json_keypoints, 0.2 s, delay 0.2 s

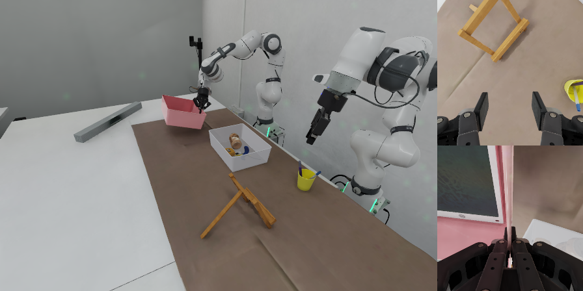R 509 -444 146, 41 63 -66, -90 15 -41, 4. L 442 383 354, 31 -7 -95, -71 -68 -19, 54. Camera 1005 826 727, -38 -76 -53, -90 44 0
{"right": {"points": [459.8, -519.0, 225.7, 519.3, -445.3, 151.1, 498.1, -441.8, 141.4]}, "left": {"points": [404.6, 391.0, 468.0, 415.8, 357.9, 347.4, 468.7, 408.2, 361.4]}}

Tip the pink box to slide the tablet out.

{"right": {"points": [461.1, -484.2, 220.8, 536.1, -403.5, 172.3, 522.4, -401.9, 157.8]}, "left": {"points": [404.6, 391.0, 468.0, 415.7, 357.8, 347.3, 468.9, 408.4, 361.4]}}
